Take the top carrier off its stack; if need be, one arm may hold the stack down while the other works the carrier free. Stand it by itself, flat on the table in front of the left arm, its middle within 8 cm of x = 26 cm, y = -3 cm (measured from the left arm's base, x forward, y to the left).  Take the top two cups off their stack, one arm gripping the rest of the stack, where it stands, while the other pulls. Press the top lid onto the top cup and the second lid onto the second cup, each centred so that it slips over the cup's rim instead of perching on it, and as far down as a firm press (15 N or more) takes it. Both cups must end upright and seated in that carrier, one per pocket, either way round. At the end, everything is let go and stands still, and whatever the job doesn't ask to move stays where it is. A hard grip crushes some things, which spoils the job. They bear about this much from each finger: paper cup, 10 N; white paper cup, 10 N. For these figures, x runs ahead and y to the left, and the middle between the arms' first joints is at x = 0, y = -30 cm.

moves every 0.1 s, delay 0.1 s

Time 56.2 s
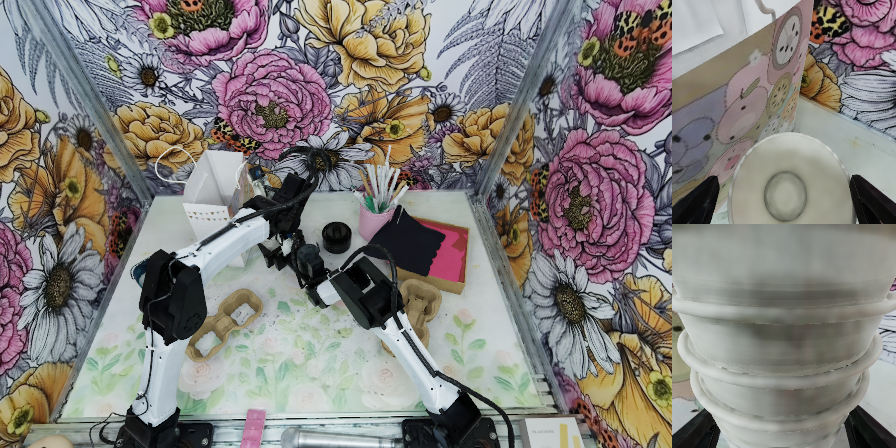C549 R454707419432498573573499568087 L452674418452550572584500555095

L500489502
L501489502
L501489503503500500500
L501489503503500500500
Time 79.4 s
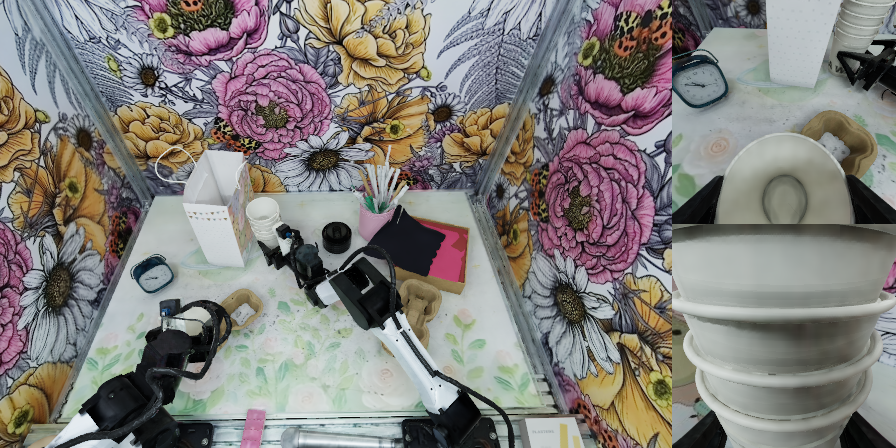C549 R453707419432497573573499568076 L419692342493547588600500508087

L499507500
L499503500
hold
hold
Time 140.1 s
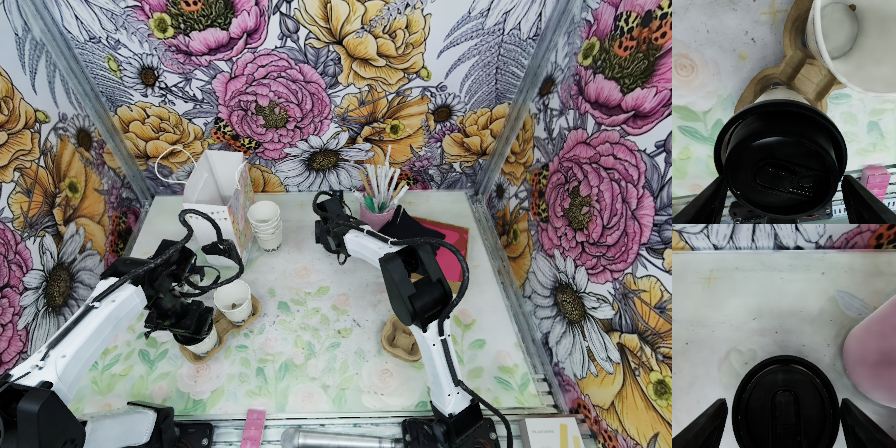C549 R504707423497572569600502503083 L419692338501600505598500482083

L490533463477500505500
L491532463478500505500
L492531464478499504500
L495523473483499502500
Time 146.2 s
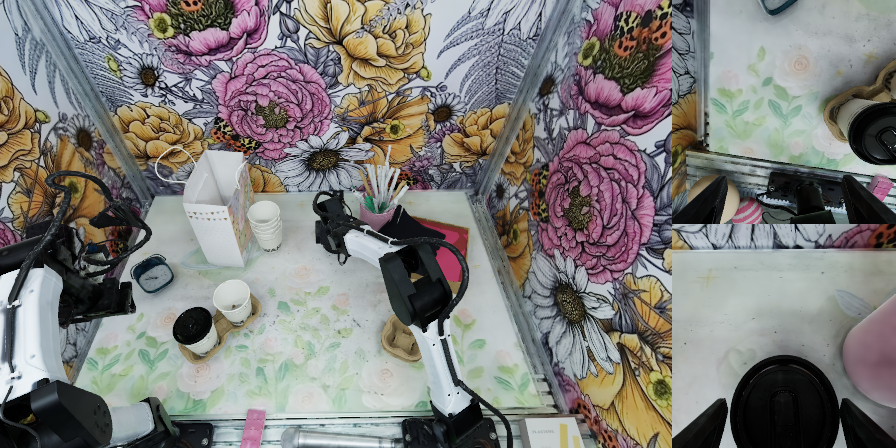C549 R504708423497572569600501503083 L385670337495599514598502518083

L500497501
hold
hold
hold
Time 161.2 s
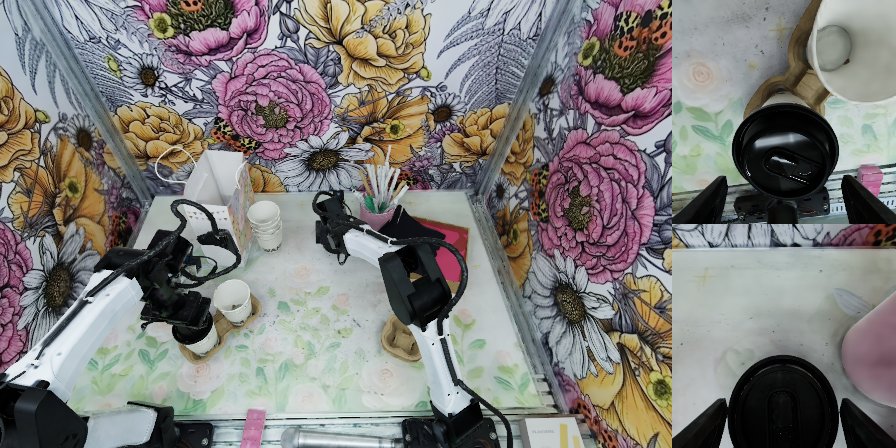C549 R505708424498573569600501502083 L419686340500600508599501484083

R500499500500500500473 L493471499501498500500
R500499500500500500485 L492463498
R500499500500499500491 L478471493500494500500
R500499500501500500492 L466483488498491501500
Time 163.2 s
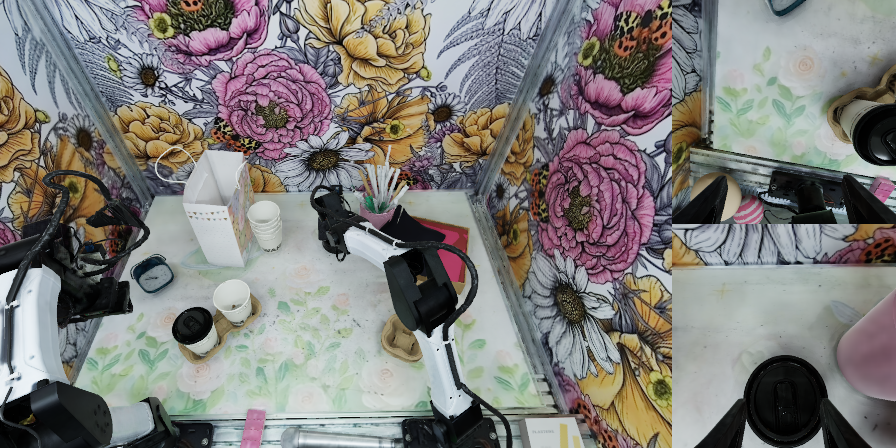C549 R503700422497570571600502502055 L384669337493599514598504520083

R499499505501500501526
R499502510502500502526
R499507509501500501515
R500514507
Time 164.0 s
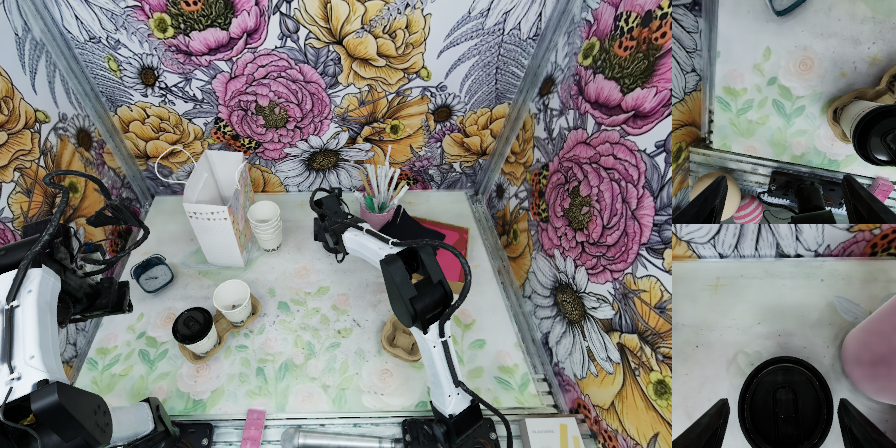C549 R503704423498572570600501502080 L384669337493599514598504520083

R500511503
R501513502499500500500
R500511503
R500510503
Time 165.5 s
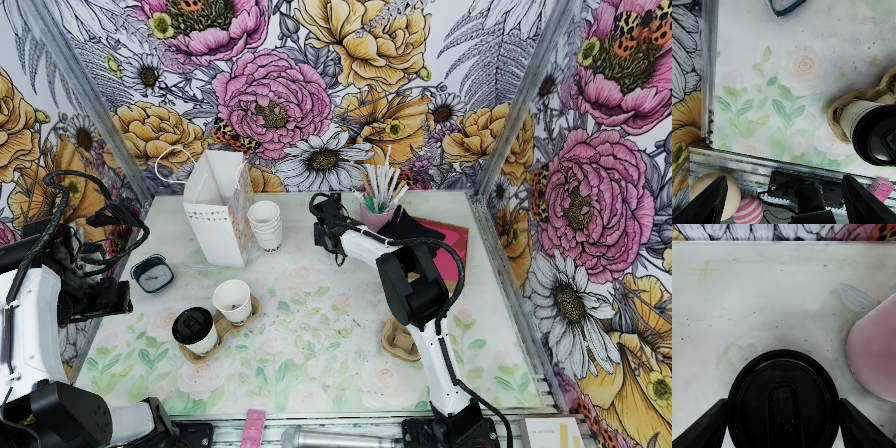C549 R503709423499574568600500502080 L384669337493599514598504520083

R499499502
R499498502
R498498502
R498498502
R498498502
hold
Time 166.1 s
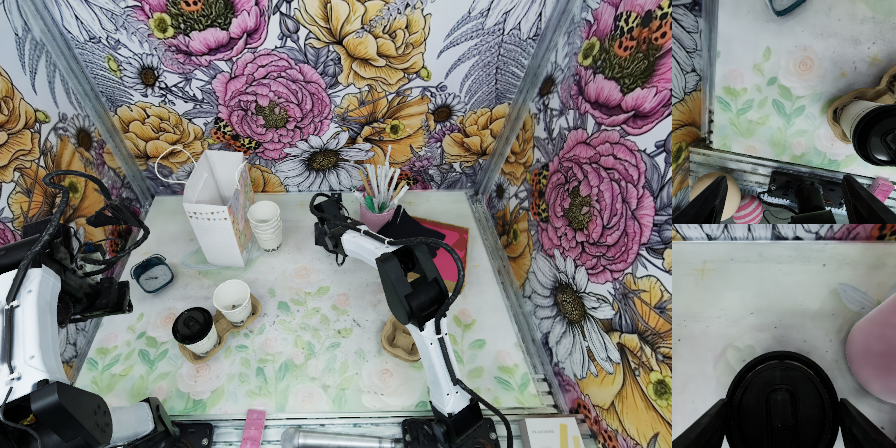C549 R504710423499574568600500502080 L384669337493599514598504520083

hold
hold
R499500500500499501476
R499500500500499500476
R500500500500499500487
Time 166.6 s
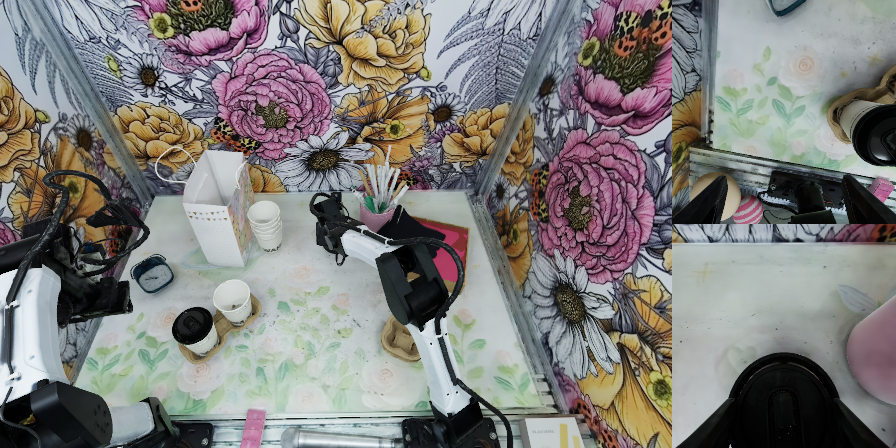C549 R503710423499573568600500502069 L384669337493599514598504520083

R500500500500500500489
R500500499500500500489
R500500499500500500490
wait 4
R499489500502499501490
R499477501504499502490
R497465498505500503490
R496453495507500504490
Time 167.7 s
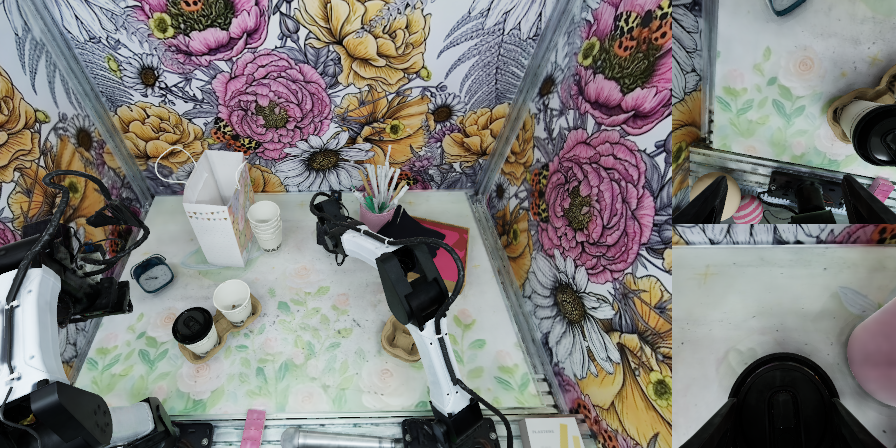C549 R503709424498573569600501502067 L384669337493599514598504520083

R491440476505499503490
R488434458502500501490
R485443448499498499490
R484458447497497498490
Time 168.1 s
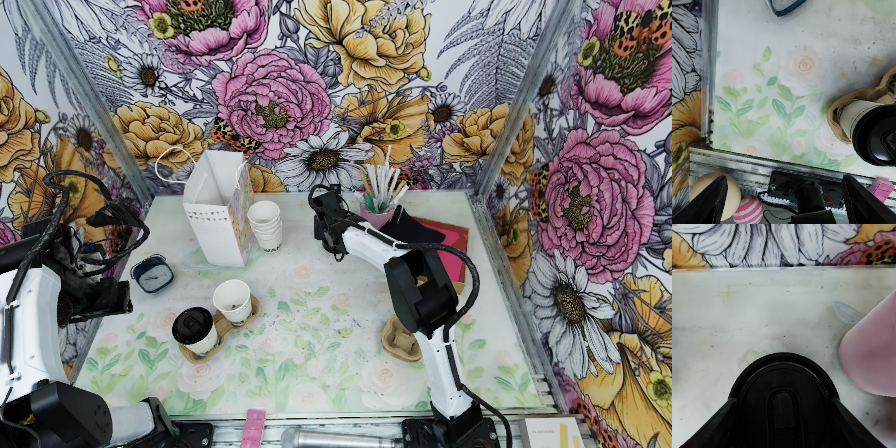C549 R500695419495570572600503503067 L384669337493599514598504520083

R490474450495497497490
R500488463495499496490
R498489464496496496490
R493486462498493497490
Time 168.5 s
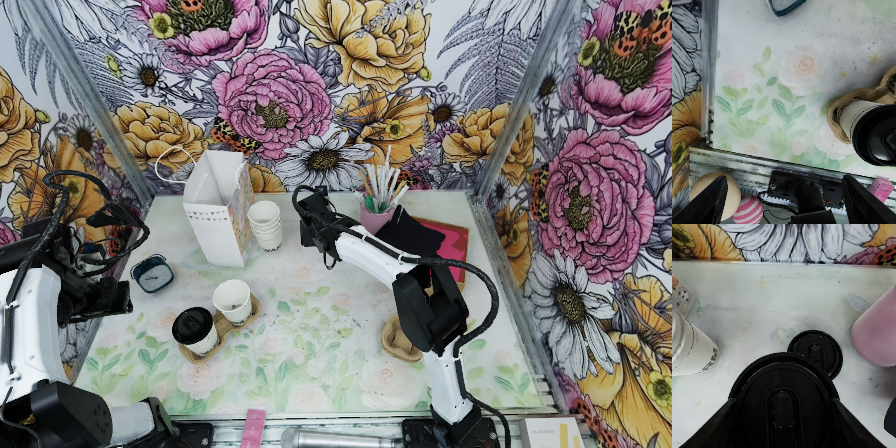C549 R493687407491571569600503509067 L384669337493599514598504520083

R487481457499490498490
R486480464500491499490
R485480464501488499490
R484483463500487499490
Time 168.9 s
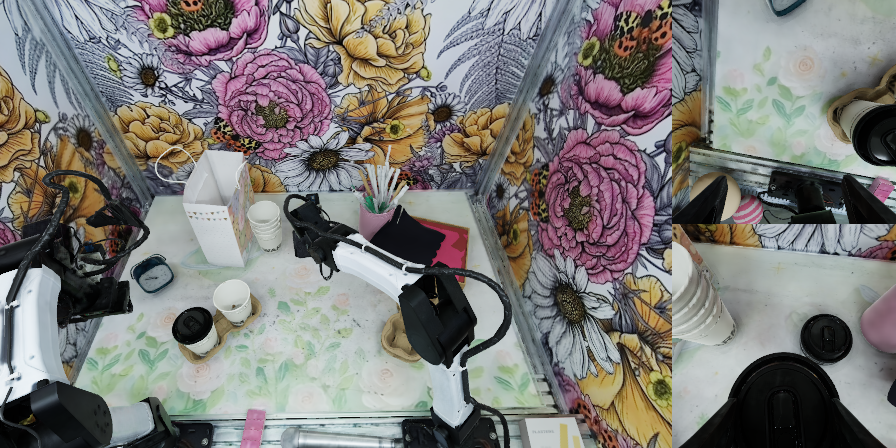C549 R488684397487572568598502518067 L384669337493599514598504520083

R481485458500484499490
R484484466500487500490
R482484464500486500490
R482483464500485500490
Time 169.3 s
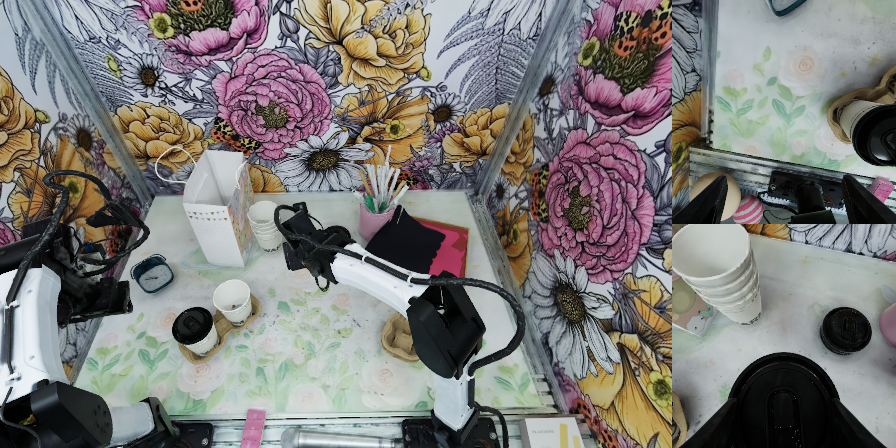C549 R482682388479572566595501530067 L384669337493599514598504520083

R479484458500483499490
R484486464500486499490
R484486463500485499490
R485487462500485499490
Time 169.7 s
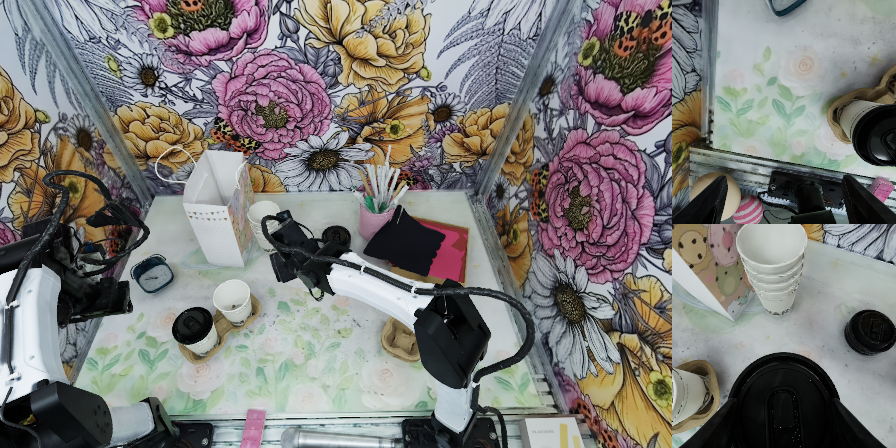C549 R475679379470572562590501543067 L384669337493599514598504520083

R482486457499483499490
R486487464499486500490
R485486463500486500490
R485486462500485499490
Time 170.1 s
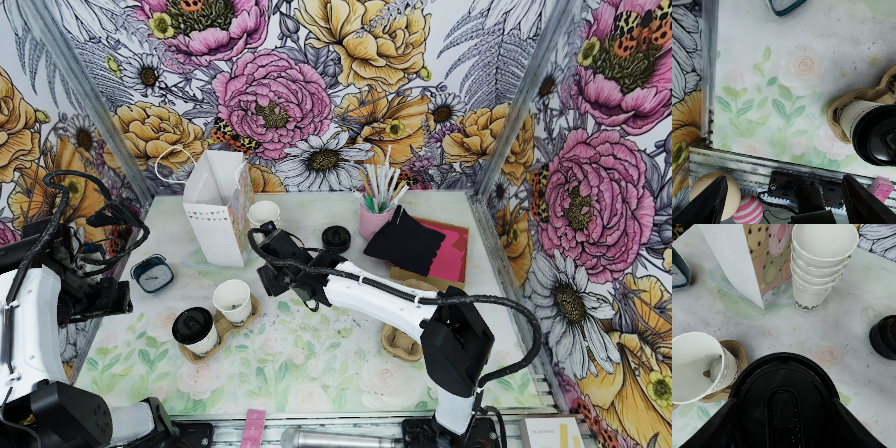C549 R468677369461572557583501555067 L384669337493599514598504520083

R482485456500483499490
R486486463500486499490
R484484465500486500490
R482482466500485501490
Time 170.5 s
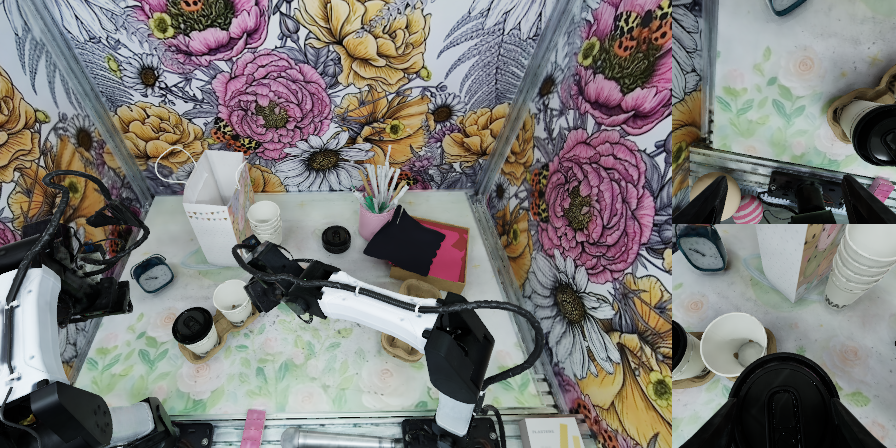C549 R461676359455573551575500567067 L384669337493599514598504520083

R478479465500484501490
R481480470501486502490
R483489484500489501490
R486499496500493500490
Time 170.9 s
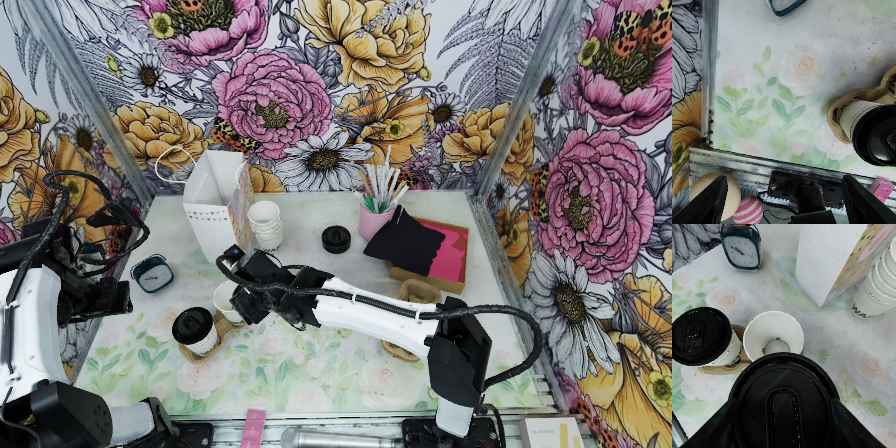C549 R455672351448572545565500576067 L384669337493599514598504520083

R484502502500495500490
R485506503500495499490
R487504503500496500490
R489499503500496501490
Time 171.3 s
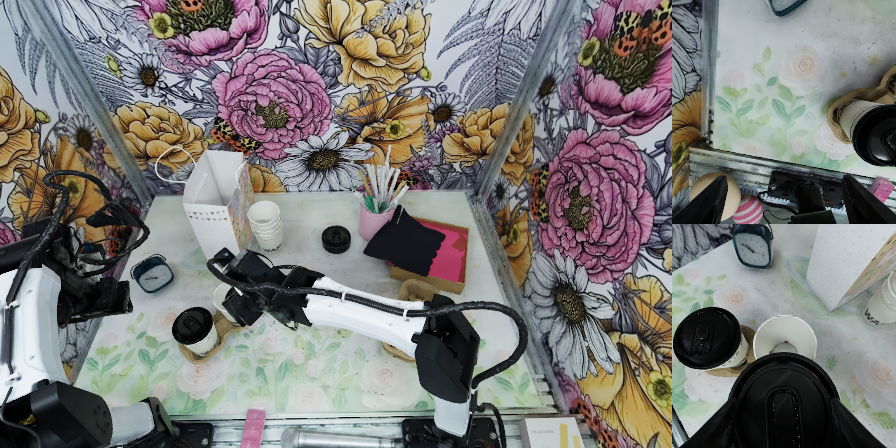C549 R450675351447573542562499579067 L384669337493599514598504520083

R490496503500497502490
R490495504501497502490
R490498504501498502490
R491499503
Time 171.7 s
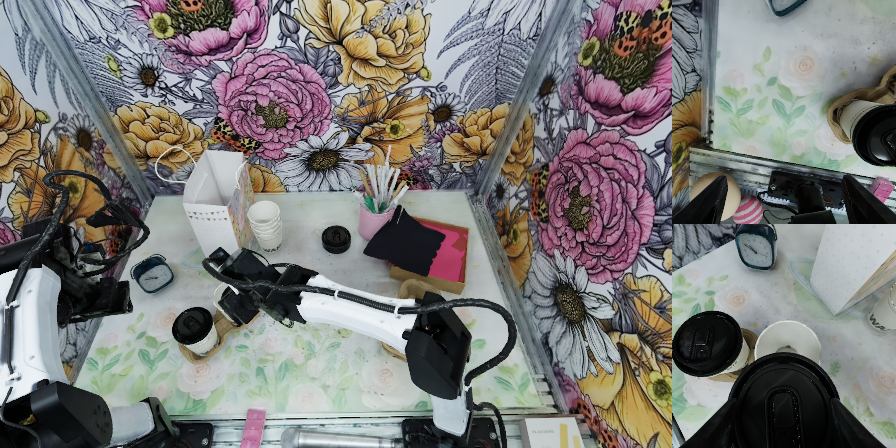C549 R448675352446573542560499580067 L384669337493599514598504520083

R493498502
R495495501
R496493500
R497493500
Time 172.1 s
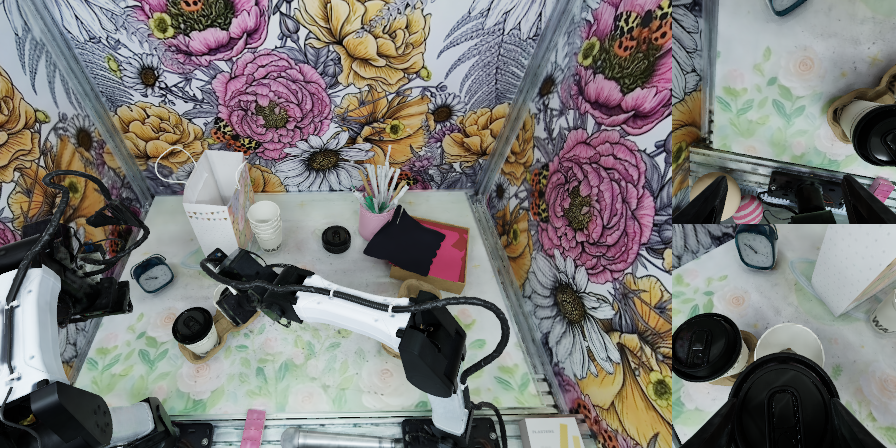C549 R446677353446573542560499580067 L384669337493599514598504520083

R497494500
R497495500
R498495500
R498495500
R498495500
R498495500
R498495500
R498495500
R498495500
R498496500
R498496500
R498496500
R499496500
R498496500
R499496500
R499496500
R499497500
R499497500
R499497500
R499497500
R499497500
R494499506500499502490
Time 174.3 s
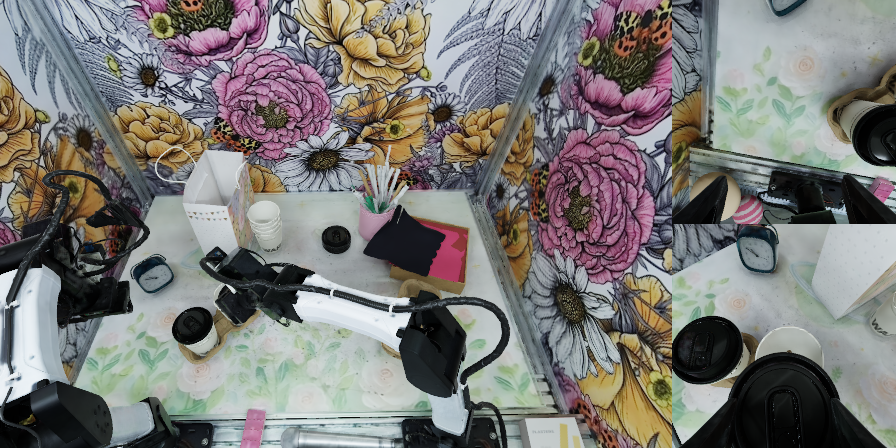C549 R446676353445572542560499580067 L384669337493599514598504520083

R488502512501499503490
R485505516502499503490
R485508516502499503490
R488508513
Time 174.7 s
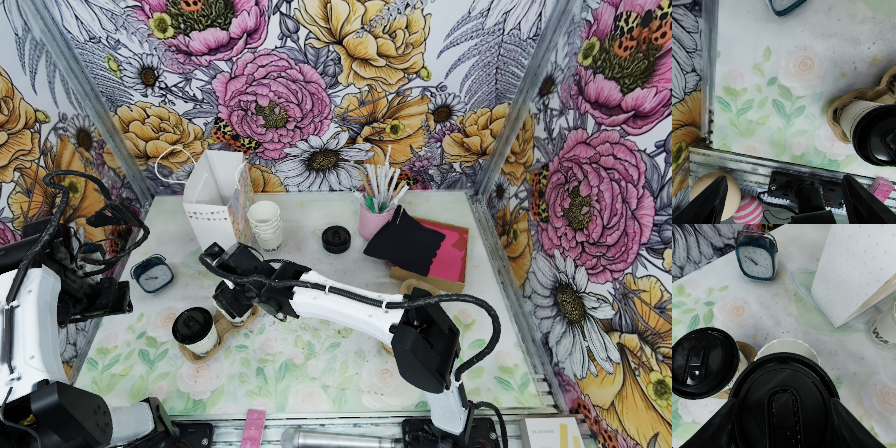C549 R443677357443571542560500580067 L384669337493599514598504520083

R489504511502499503490
R491504508
R492505506501499501490
R494505503
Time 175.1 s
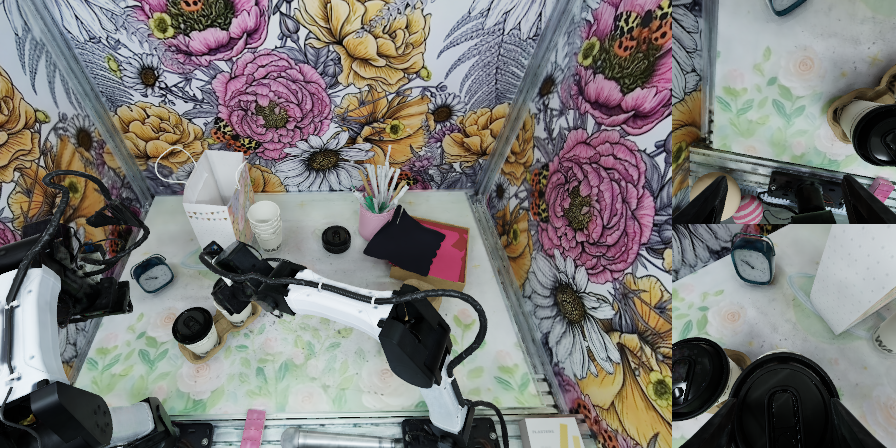C549 R441679360442569543559500581067 L384669337493599514598504520083

R496507502
R498508501499500499490
R498509501
R499511501498500498490
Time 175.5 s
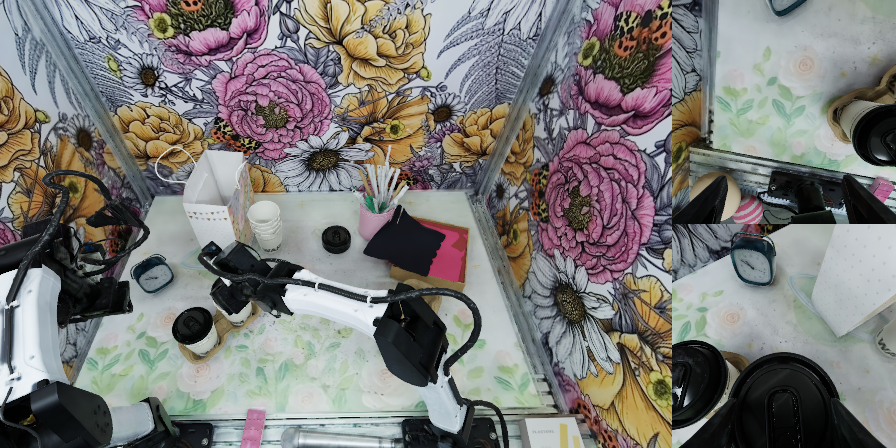C549 R439681361442570542559500581067 L384669337493599514598504520083

R499508500
R499505500
R500503499
R500502499
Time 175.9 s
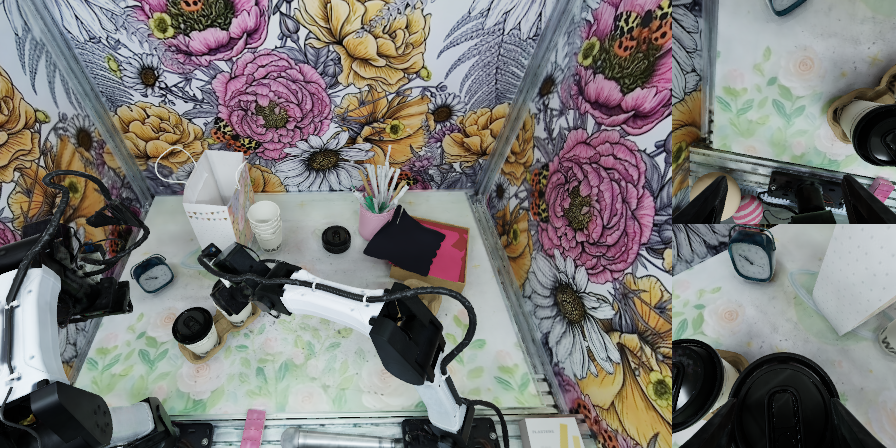C549 R439683361443570542559500581067 L384669337493599514598504520083

R500502499
R500503499
R501503499
R501504499
R501504499
R501504499
R501504499
R501504499
R501504499
R501503499
R501502499
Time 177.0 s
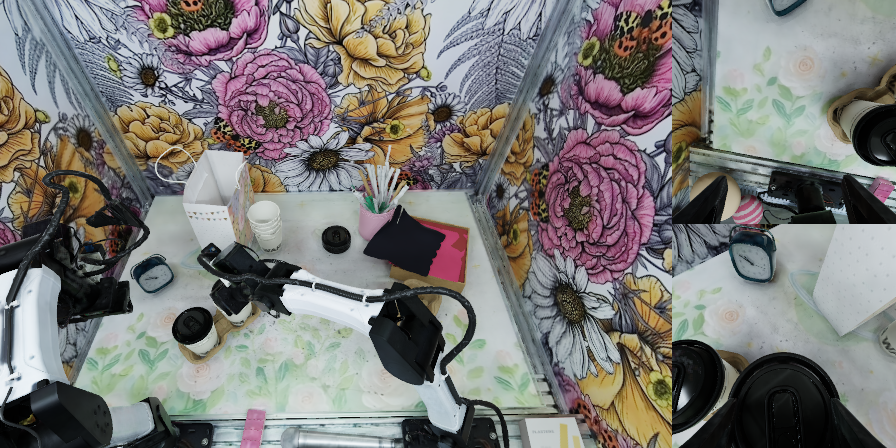C549 R439683361443570542559500581067 L384669337493599514598504520083

hold
hold
hold
R500504500
R498507501
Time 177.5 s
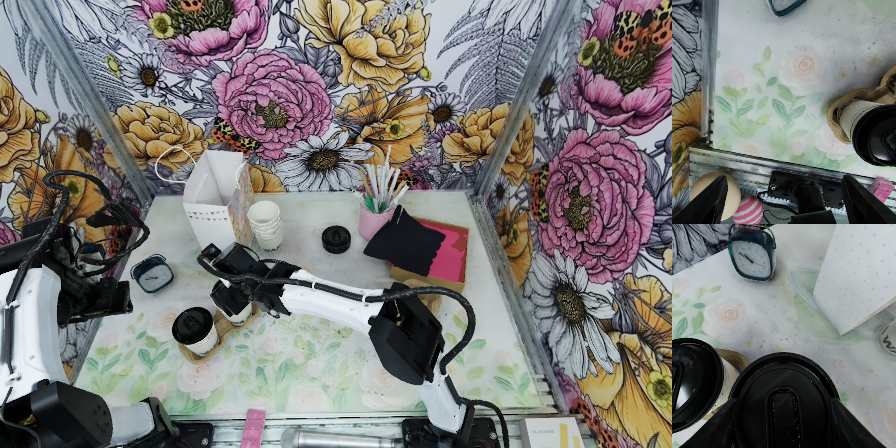C549 R439683361443571541559500581067 L384669337493599514598504520083

R498507501
R497508501500500499490
R497506502
R496505502
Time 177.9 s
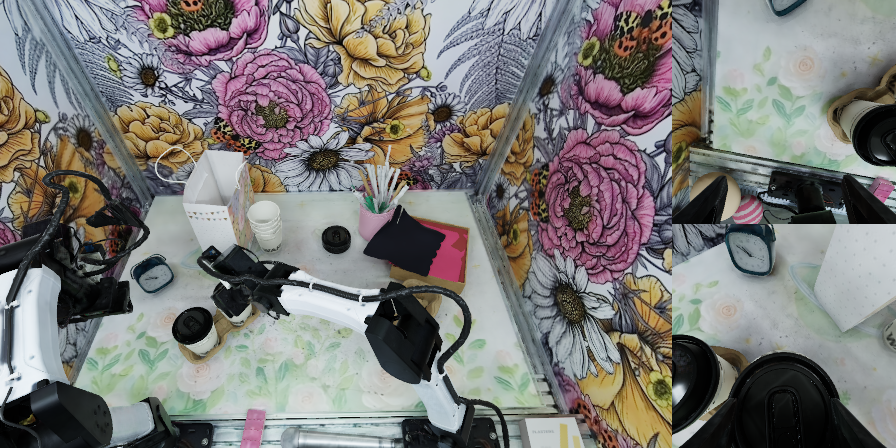C549 R439686361444572541559500581067 L384669337493599514598504520083

R496504502500500500490
R496503502
R496503502
R498503501
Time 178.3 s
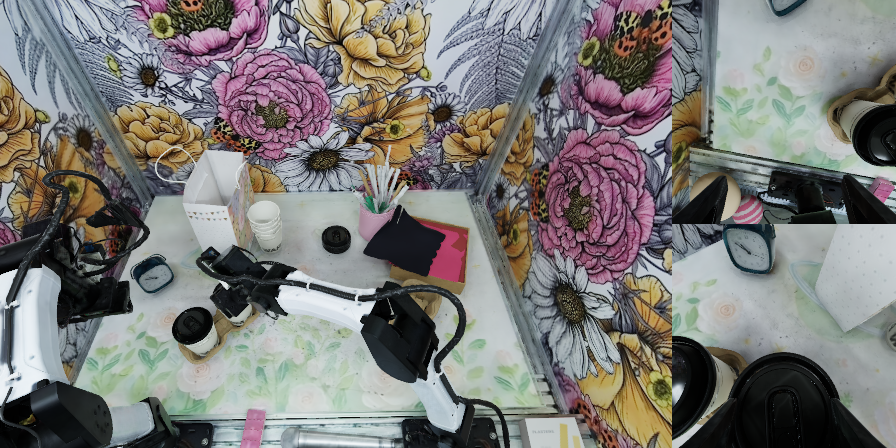C549 R438687362445573541559500581067 L384669337493599514598504520083

R498503501
R499503501
R499502501
hold
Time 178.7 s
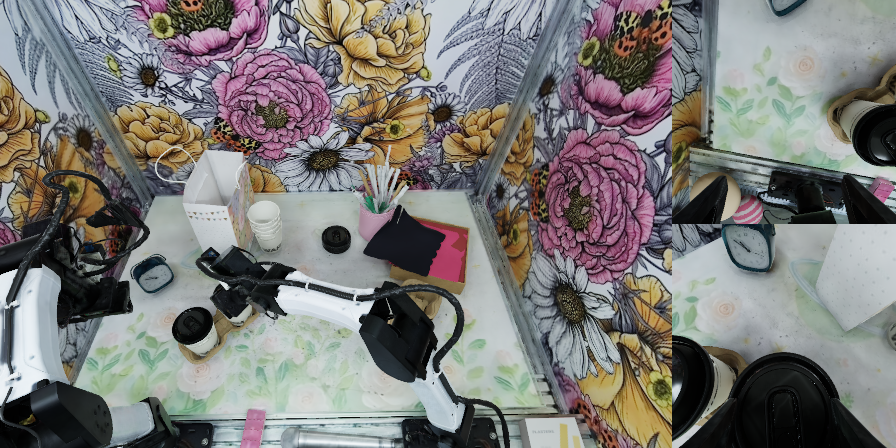C549 R438688362445573540559500581067 L384669337493599514598504520083

hold
R499500501500500500517
R499500501500500500517
R499500501500500500513
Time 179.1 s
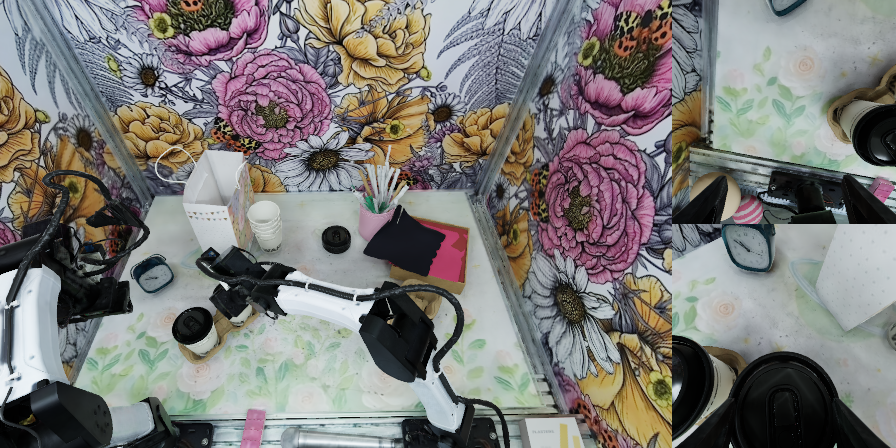C549 R438688362445573540559500581076 L384669337493599514598504520083

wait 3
R500494499501500501500
R501488499501500502500
R501479499502500504500 L514501506499505500500
R502470498503500505500 L528502513499509500500
R502463498504500507500 L536503516499511499500
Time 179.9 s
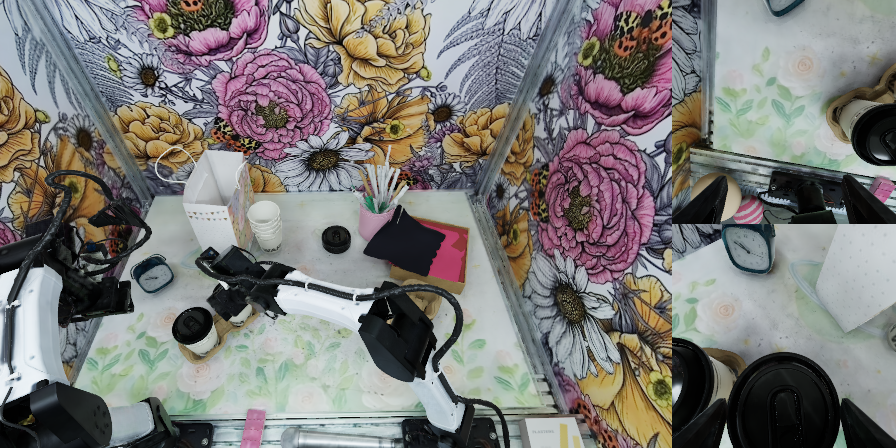C549 R438688362445573540559500581083 L386669338493599514599504517083

R510451495504501507500 L537504517498510499500
R518441492504501507500 L536505517497508499500
R523440490504501506500 L535506518497508499500
R534452490504502505500 L535504520498508499500
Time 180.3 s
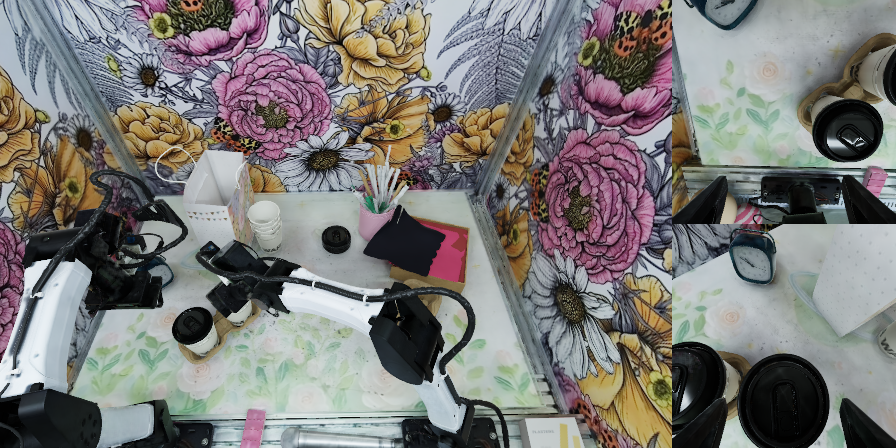C549 R439679361442570542559500581083 L400670343497599513600503500083

R544471491503503504500 L535501522499508500500
R548486493502504502500 L535499523500508500500
R547487496504505504500 L535500523500508500500
R543482497505504506500 L536500522500508500500
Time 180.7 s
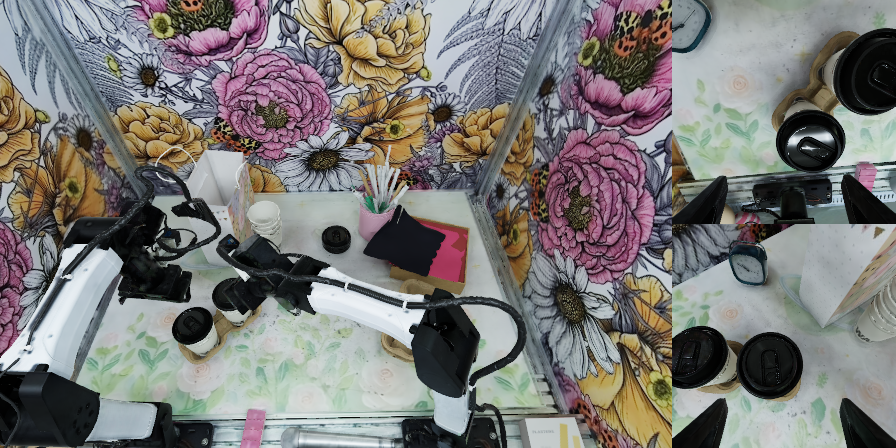C549 R452672359442568544561501579083 L413672348499599510599502487083

R542481496506504507500 L535500522500508499500
R542478498507504508500 L537501523499509499500
R543480497508504508500 L538502523499509499500
R541482497507503507500 L538503521499510499500
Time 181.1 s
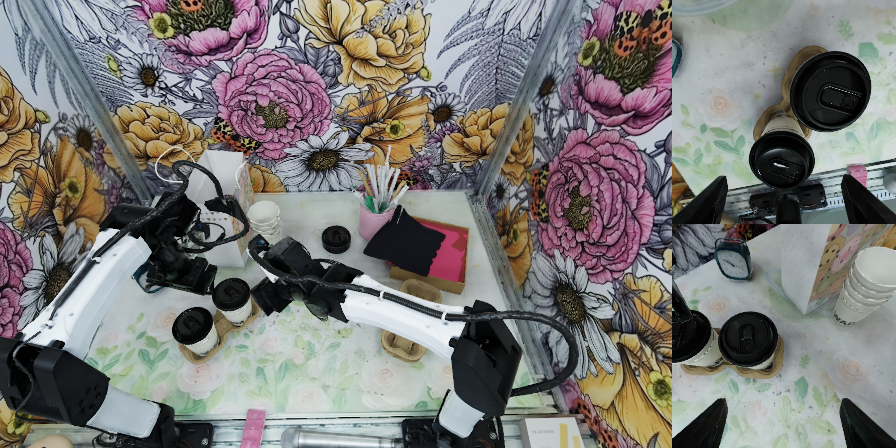C549 R466670358442565549565501576083 L424673354500600509597502475083

R538483497507503506500 L531511516499507499500
R533484497506502506500 L522517512500504500500
R529487496506502505500 L516520510500502499500
R524490496505501504500 L513521508499502500500
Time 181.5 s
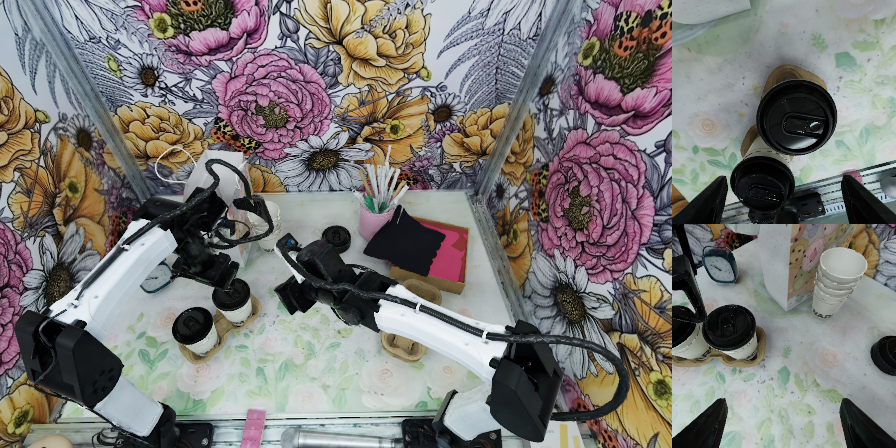C549 R479667358443561554569500573083 L434676358501600509594502466083

R520491496505500504500 L511519507
R514492496504500504500 L509515506
R508493496503499503500 L506514504
R503493497503499503500 L504514503
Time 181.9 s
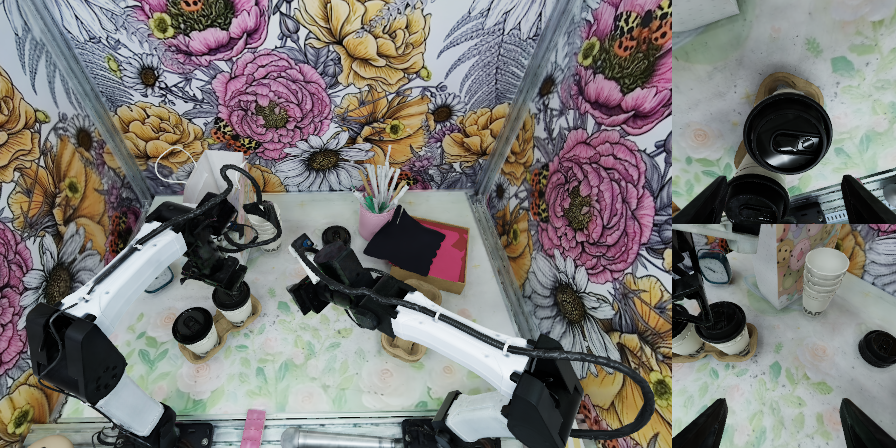C549 R485666358443559557570500571083 L436680360502600509593502464083

R502494497503499502500 L503515502
R502494497503499502500 L503514502
R503494497503499502500 L504514501
R503494497503500502500 L504514501
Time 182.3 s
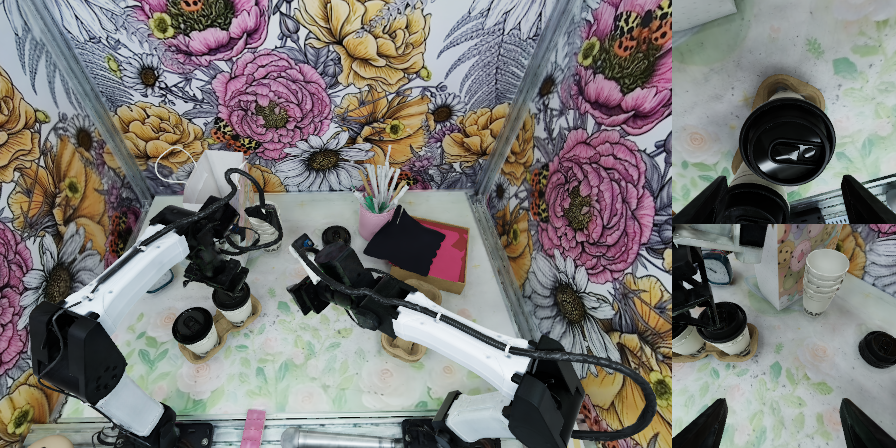C549 R485666357442559556570500572083 L437683360502600509593502464083

R502494497503500502500 L503511501
R503494497503500503500 L503507502
R502494497502499503500 L502505502
R502494497502499503500 L502505501
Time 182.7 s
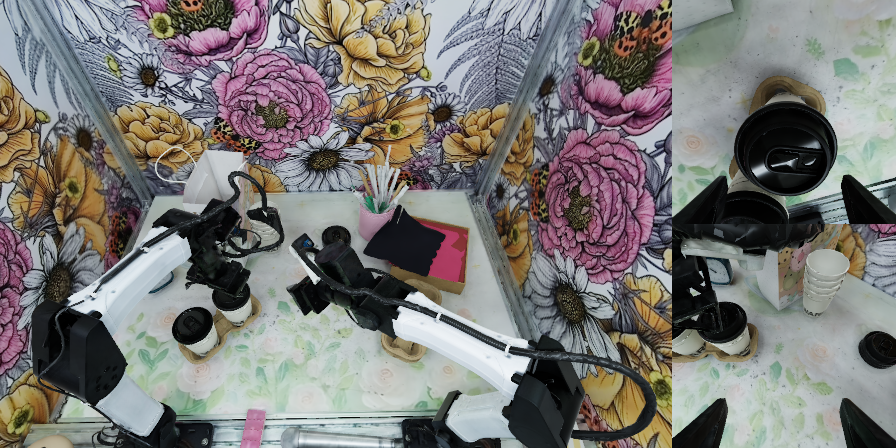C549 R485666357442559556570500572083 L437685360502600509593502464083

R503494497503500502500 L502505500
R503494497503500502500 L502505500
R503494497503500502500 L502505500
R502494497503500502500 L502505500
R502494497502499502500 L502505500
R502494497502499502500 L502505500
R502494497503500502500 L502505500
R503494497503500502500 L501504500
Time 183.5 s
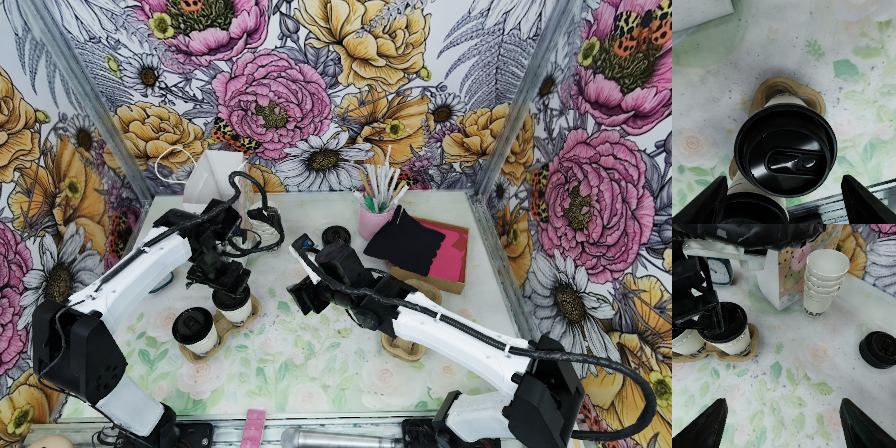C549 R485666358442559556570500572083 L437685360502600509593502464083

R503494497503500502500 L501503500
R502494497503500502500
R502494497503499502500
R502494497503499502500
R502494497502500502500
R502494497503500502500
R503494497503500502500
R502494497502500503500
R502494497502500503500
R502494497502500502500
R502494497503500502500
R502494497503500502500
R502494497502500502500
R503494497502500503500 L500505500
R503494497502500503500 L500510500
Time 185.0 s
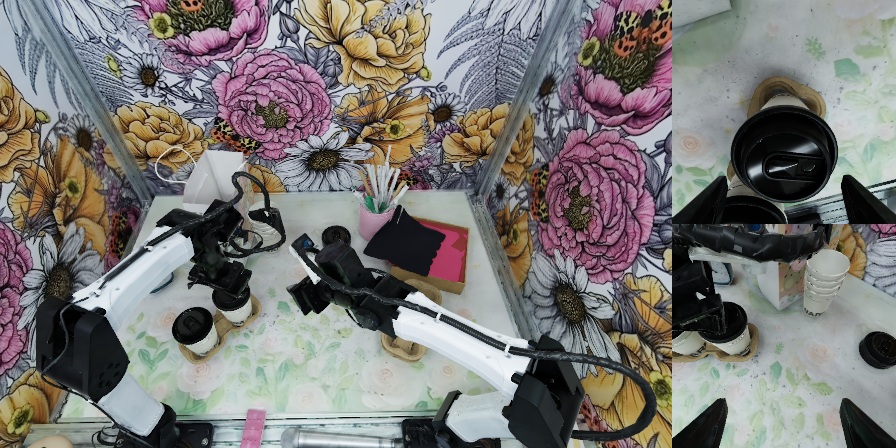C549 R485666358442559556569500572083 L437686361501600508593502464083

R502494497502500502500 L500513500
R503494497503500502500 L500512501
R503494497503500502500 L499514499498500500500
R502494497503500502500 L498517495496501501500
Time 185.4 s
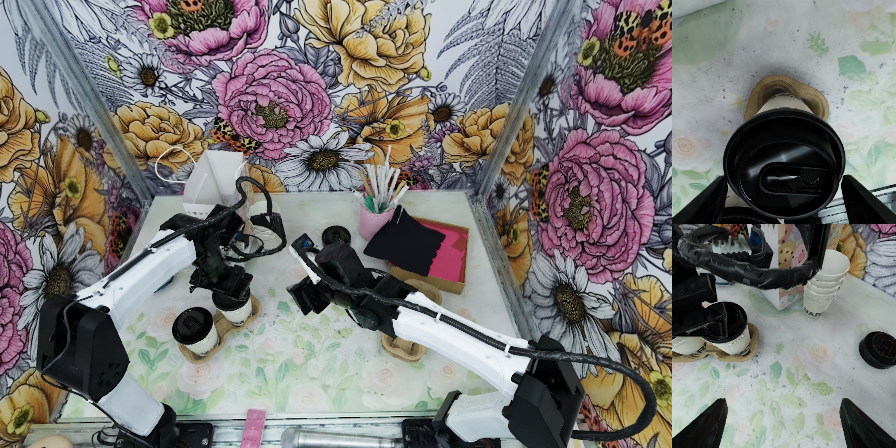C549 R485666358442559556569500572083 L437690360501600507593501464083

R502494497502500503500 L496522490492501503500
R502494497502500503500 L494526485489500504500
R502494497502500503500 L494526484488500504500
R503494497503500502500 L492531480486501505500
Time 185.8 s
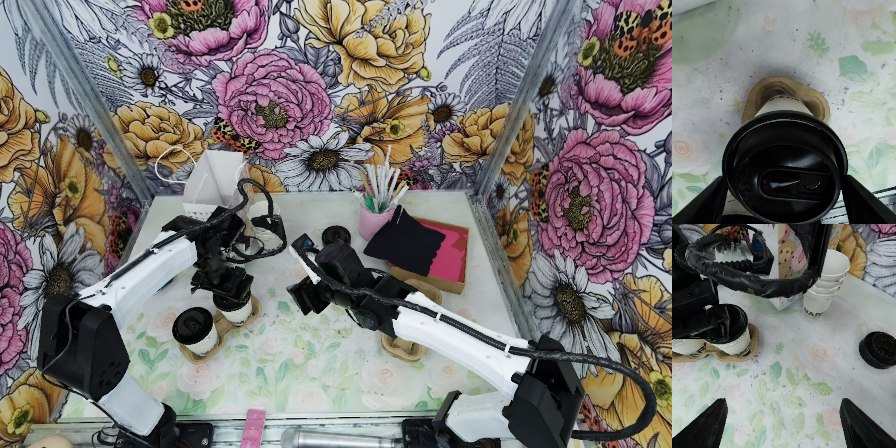C549 R485666358442559556569500572083 L437691360501600506593501464083

R503494497503500502500 L491534477484501506500
R503494497503500502500 L490537475483501507500
R502494497502500502500 L489539474482500507500
R502494497502500503500 L489538474482500507500
R502494497502500502500 L489539472481501507500
R502496497 L488540470480501508500
R502496497 L487542468479500508500
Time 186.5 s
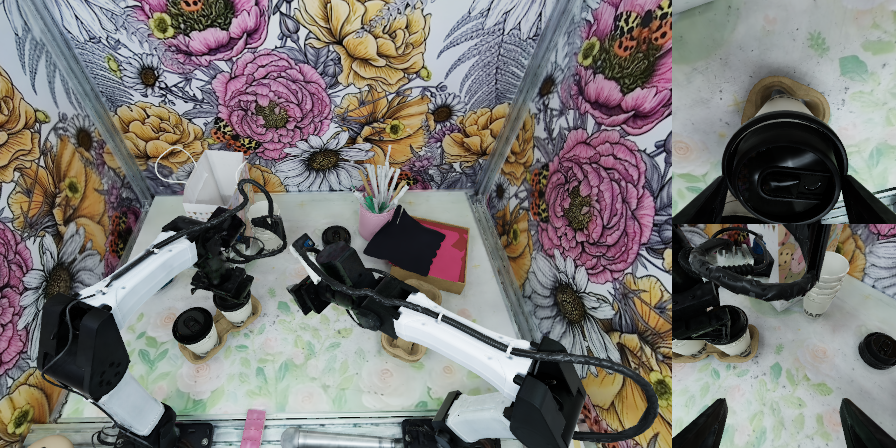C549 R485666357442558557569500572083 L437692360501600506593501464083

R502496498 L487544467478500508500
R502496498 L487545466477501508500
R502496498 L487544466477501509500
R501496497 L487544466478501509500
R501496497 L486544466478500509500
R501497498 L487544466478500508500
R502498499 L487544466477501508500
R502498499 L487544466477501508500
R502498499 L487544466478501509500
R501498499 L486544466478500509500
R501498499 L486544466478500509500
R501498499 L487544466477500508500
R501498499 L487544466477501508500
R501498499 L487544466477501508500
R501498499 L486544466478501509500
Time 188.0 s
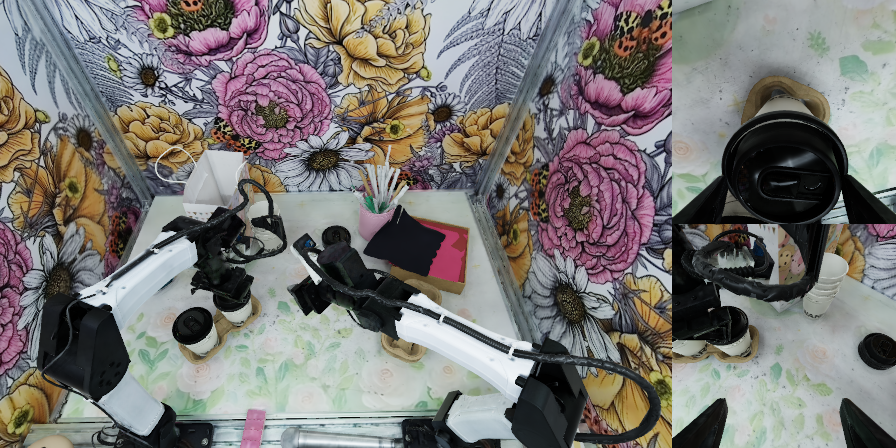C549 R485665357441557557569500572083 L437692360501600506593501464083

R501498500 L486544466478500509500
L486544466478500509500
L487544466477500508500
L487544466477501508500
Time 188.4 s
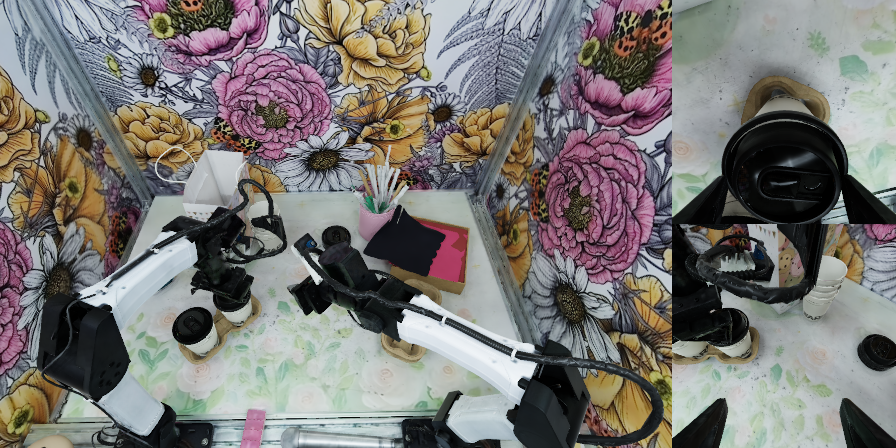C549 R485665357441556557569500572083 L437692360501600506593501464083

L487544466477501508500
L489536474482500507500
L492527481487500505500
L494518487491501503500
L497509494496500502500
L498504498498500501500
L500495503502500499500
L500490502
L500486502
L500482502
L499479501
L499484499
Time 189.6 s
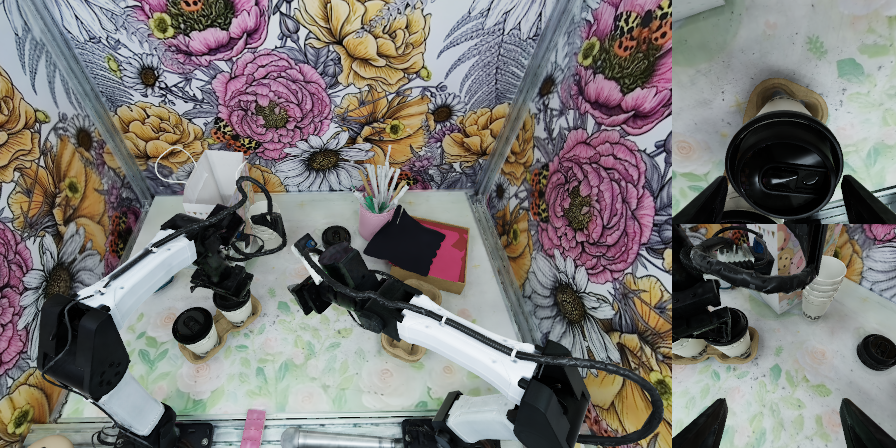C549 R485665357441556558570500572083 L438689361502600508593501464083

L498489498
L498492498
L499492499
L499492500
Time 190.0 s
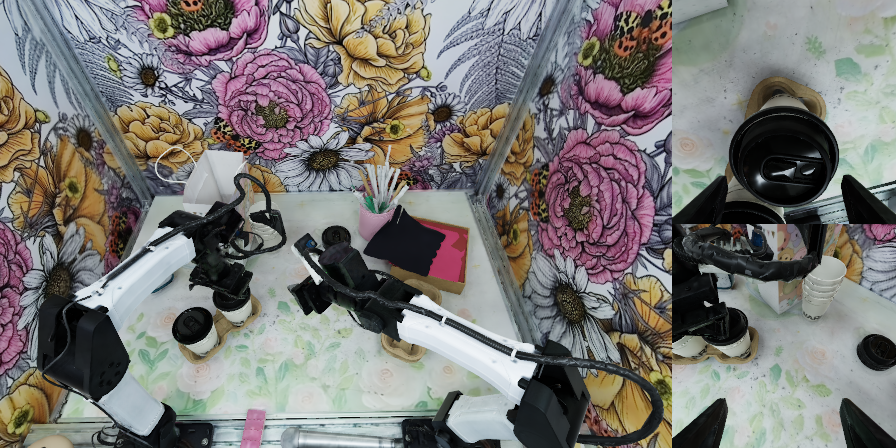C549 R485665357441556558570500572083 L438688360502600507593501464083

L499492500
L499492500
L499492501
L499492501
L499492501
L499492501
L499492501
L500493500
L500496499
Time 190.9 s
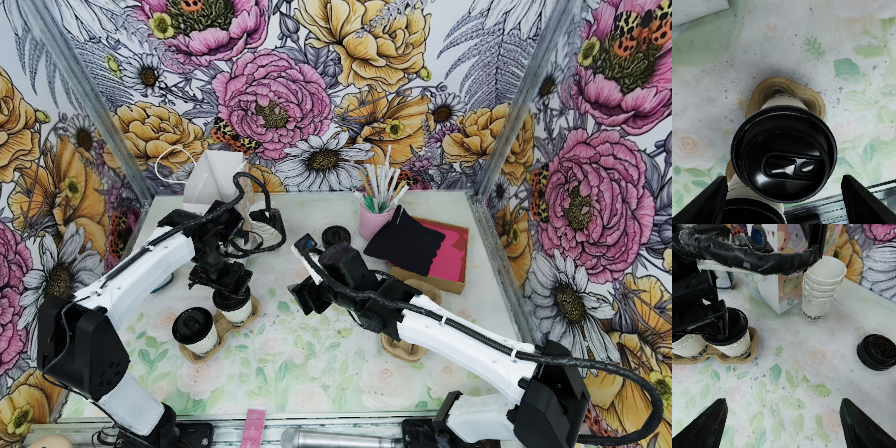C549 R485665357441556558570500572083 L438687361502600507593501464083

L500497499
L500497499
L500497500
L500497500
L500497500
L500497500
L500497500
L500497500
L500497500
L500497500
L500498500
L499504496
L498509493
L498514493
